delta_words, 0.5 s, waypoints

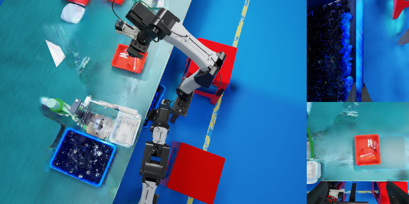R -76 796 460, -43 89 16, 35 0 94, 92. L 4 1196 260, -21 81 55, 81 46 -36, 8. Camera 1251, 0 97 26, 100 0 0

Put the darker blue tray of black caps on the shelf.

R right 0 L right 11 down 17 away 2 tipnear 3 cw 4 tipright 2 close 8
